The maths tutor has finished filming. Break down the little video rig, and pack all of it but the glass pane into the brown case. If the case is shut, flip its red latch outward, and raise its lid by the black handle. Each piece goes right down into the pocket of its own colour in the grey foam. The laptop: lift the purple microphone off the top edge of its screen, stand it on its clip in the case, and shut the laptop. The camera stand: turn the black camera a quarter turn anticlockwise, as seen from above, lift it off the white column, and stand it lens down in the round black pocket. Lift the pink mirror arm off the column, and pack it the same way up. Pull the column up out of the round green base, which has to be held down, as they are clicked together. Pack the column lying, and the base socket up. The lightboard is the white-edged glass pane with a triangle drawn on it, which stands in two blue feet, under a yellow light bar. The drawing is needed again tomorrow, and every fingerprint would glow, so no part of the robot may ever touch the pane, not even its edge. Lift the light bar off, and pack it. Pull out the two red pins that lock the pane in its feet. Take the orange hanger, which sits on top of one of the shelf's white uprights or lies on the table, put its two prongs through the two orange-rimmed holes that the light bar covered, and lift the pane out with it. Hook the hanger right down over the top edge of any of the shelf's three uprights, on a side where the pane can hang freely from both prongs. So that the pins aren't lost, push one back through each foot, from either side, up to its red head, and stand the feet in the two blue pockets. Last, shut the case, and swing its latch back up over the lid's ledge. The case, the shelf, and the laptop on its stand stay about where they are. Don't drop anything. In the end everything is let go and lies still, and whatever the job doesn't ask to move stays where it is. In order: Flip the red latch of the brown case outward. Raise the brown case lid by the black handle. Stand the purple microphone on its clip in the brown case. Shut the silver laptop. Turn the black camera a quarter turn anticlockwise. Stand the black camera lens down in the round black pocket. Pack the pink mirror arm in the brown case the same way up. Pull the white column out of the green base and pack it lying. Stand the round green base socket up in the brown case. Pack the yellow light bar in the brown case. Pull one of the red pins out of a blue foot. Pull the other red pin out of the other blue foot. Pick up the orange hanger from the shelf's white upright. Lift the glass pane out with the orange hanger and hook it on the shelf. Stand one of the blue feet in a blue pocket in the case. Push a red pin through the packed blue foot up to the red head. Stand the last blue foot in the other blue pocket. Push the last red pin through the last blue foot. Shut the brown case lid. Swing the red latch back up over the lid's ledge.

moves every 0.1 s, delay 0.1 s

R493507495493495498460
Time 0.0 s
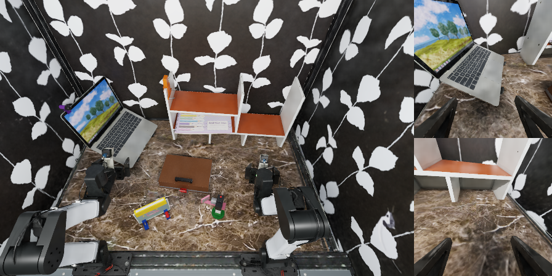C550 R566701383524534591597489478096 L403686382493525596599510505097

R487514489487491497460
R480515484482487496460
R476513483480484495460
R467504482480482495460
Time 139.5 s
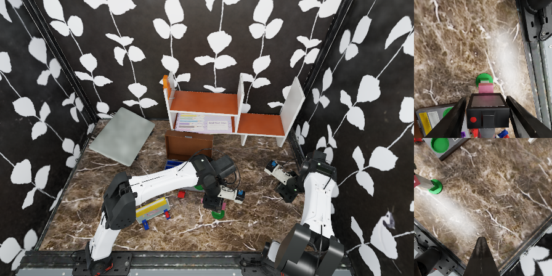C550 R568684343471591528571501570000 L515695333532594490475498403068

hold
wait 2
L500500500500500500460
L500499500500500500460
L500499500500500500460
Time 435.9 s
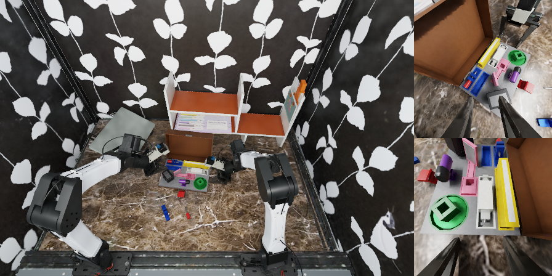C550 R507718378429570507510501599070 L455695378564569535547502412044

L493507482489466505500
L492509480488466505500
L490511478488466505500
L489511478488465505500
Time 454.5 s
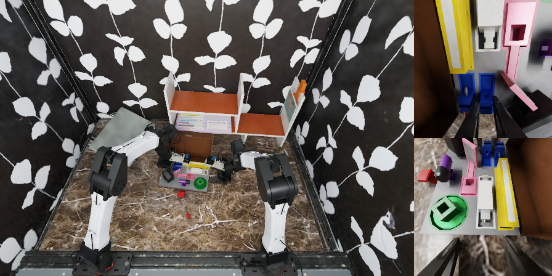C550 R507718378429570507510501599070 L459714387516599503488504401024

L502498499
L501498499
L501498499
L501498499
L501498498
L502498498
L501498498
L501499498
L501499498
L502498499
L502499499
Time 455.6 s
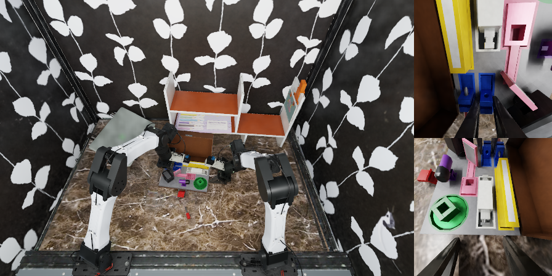C550 R507718378429570507510501599070 L459714387516599503488505401024

L501499499
L501499499
L501499499
L501499499
L501499499
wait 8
L500489497498498500513
L499479495497495500513
L501462501502488498508
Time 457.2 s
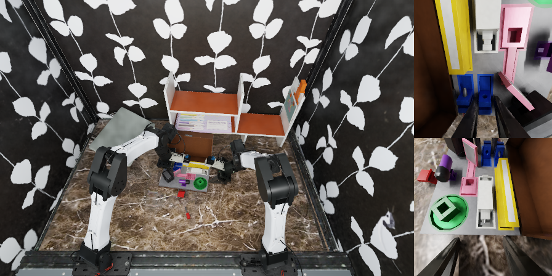C550 R507718378429570507510501599070 L460714385518598499489501401035

L504448510509482496500
L505450506512477495500
L505458501513473495500
L504474493511471496500
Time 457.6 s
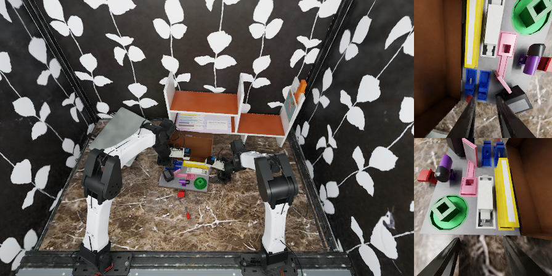C550 R507718378429570507510501599070 L462703384522597507504506400036

L504486492510469496500
L504491493511468497500
L504489495513467496500
L505486495514466496500
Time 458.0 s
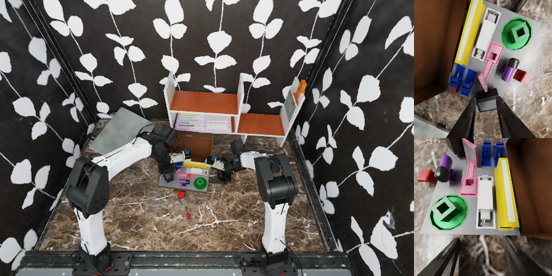C550 R507718378429570507510501599070 L464701374524596514528507404036

L505485495515465496500
L505487494515464495500
L505490492515464495500
L505491491515463495500
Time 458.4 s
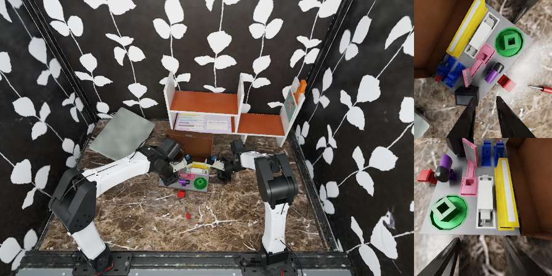C550 R507718378429570507510501599070 L468700363521594525553510416036

L505491491516463495500
L505492490516463494500
L504492489517462494500
L504493489517462494500
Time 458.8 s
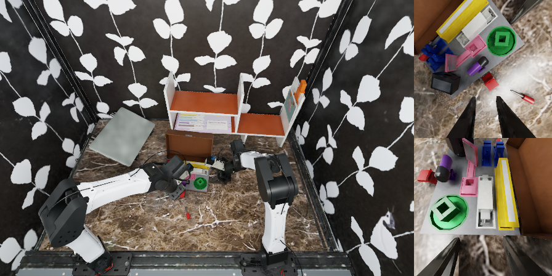C550 R507718378429570507510501599070 L471702352516592535573513433036

L504493489517462493500
L503494489517462493500
L502495489517463493500
L501496489517463494500
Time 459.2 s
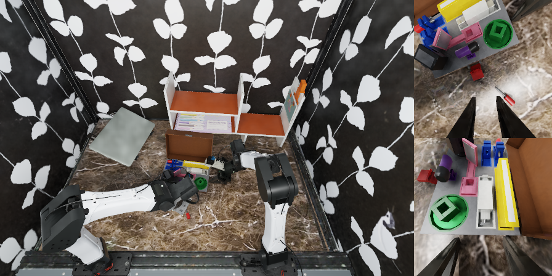C550 R507718378429570507510501599070 L476704341509589545589513457036

L498501489516464496500
L497504490516464497500
L500500492517465496500
L504495496518466495500
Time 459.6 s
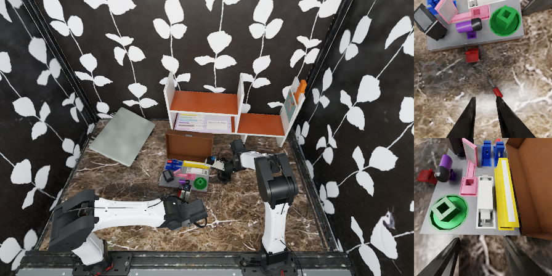C550 R507718378429570507510501599070 L477708331498586551598511484036

L504493498518467494500
L500491504517475496500
L498492505516477498500
L498492506516478498500
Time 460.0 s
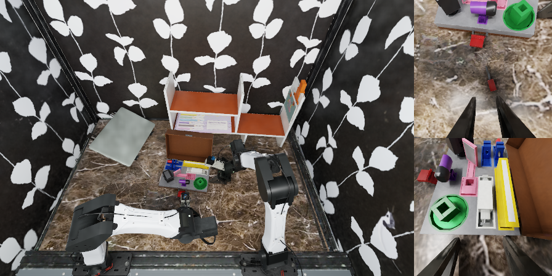C550 R507718378429570507510501599070 L480710325488583554599507511036

L501493507516481499500
L501494508515486500500
L501493510514490501500
L504492511513492502500
